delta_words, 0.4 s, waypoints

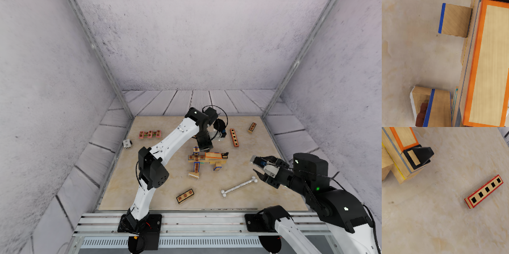R 296 517 230, -32 64 70, 50 -51 70, 57. L 82 582 364, 25 97 5, 18 1 -98, 57. Camera 784, 0 76 65, 100 0 0

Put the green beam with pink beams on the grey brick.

R open 1 L left 138 up 16 away 59 tipaway 5 ccw 30 tipright 4 open 1
